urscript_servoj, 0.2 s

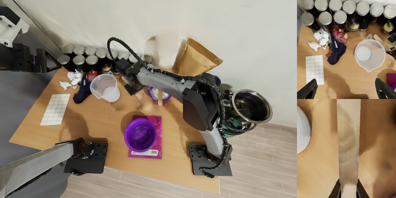R joints 51 135 114 -54 1 10, 332 92 45, 18 19 -97, 65 -76 -3, 24. L joints 12 75 96 -81 5 12, 277 351 325, 51 1 -86, -3 -100 -3, 93. Camera 57 -2 572, 38 1 -92, 2 -100 0
servoj([0.8833, 2.3626, 1.9901, -0.9342, 0.0195, 0.1787]) # right
rq_move(189) # right
servoj([0.2064, 1.3076, 1.6754, -1.4145, 0.0933, 0.2144]) # left
rq_move(0) # left

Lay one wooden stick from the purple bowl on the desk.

servoj([0.8910, 2.3905, 1.9563, -0.8517, 0.0488, 0.1894]) # right
rq_move(202) # right
